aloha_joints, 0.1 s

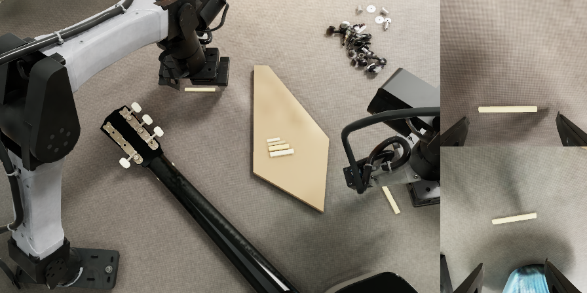R joints 49 91 62 -64 0 -53, 169 -206 83, -3 -3 -100, 98 21 -4, 62. L joints -31 132 105 -63 1 -29, 375 172 26, 0 0 -100, -3 -100 0, 91. Camera 8 -6 706, 32 17 -93, 7 -98 -16
[-0.541, 2.300, 1.824, -1.107, 0.013, -0.511, 0.99, 0.859, 1.593, 1.082, -1.110, 0.008, -0.920, 0.67]

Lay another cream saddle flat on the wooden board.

[-0.534, 2.305, 1.796, -1.087, 0.013, -0.503, 1.00, 0.849, 1.532, 1.022, -1.087, 0.012, -1.025, 0.68]
